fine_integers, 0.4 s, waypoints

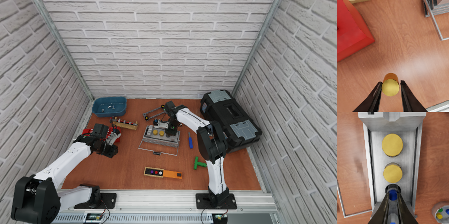R 362 -64 80, 4 25 -97, 98 -20 -1, 16. L 239 253 88, 28 -13 -95, -42 -91 0, 30. Camera -123 -59 886, 64 0 -77, 0 -100 1
36207,-6417,7996,-22960,-18731,-2866,1562,23917,25317,8842,29652,-6489,4691,2988

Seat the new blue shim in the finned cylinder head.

36111,-6354,7887,-22947,-18817,-2795,2592,23887,25327,8824,29690,-6511,4819,1864
